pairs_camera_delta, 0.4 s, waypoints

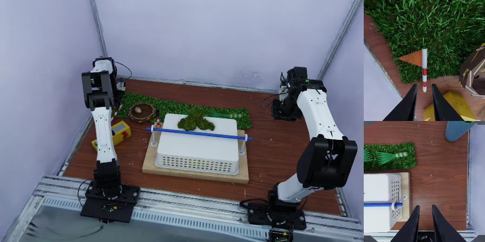R 375 -14 952, 5 34 94, 99 11 -9, 26. L -335 -71 1237, -1 72 69, 96 21 -20, 30. Camera 882, 1 -71 -71

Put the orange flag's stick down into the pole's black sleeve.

R: position x=+0 y=+0 z=+0 rotation rx=+0.0 ry=+0.1 rz=+0.0 | L: position x=-1 y=+21 z=+26 rotation rx=+1.4 ry=-0.2 rz=+0.1 grip=+1
